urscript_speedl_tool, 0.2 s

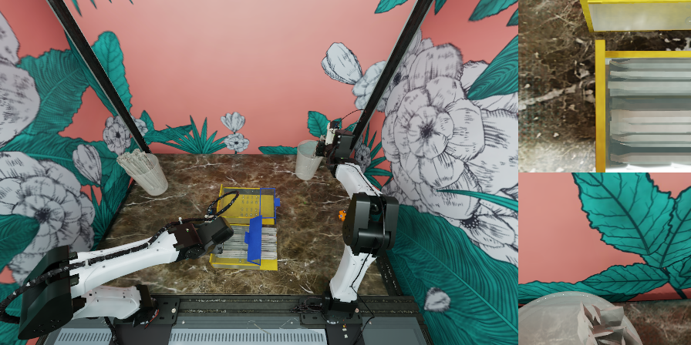R 290 572 646, 0 39 92, 100 9 -4, 8. L -164 716 258, 1 91 41, 100 0 -4, 4. Camera 799, 1 77 64, 100 -1 0

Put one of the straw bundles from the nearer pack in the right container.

speedl(in_tool([-0.008, 0.019, 0.005, 0.04, 0.01, 0.08]), a=5) # right
rq_move(245) # right
speedl(in_tool([0.000, 0.000, 0.000, 0.00, 0.00, 0.00]), a=5) # left
rq_move(252) # left
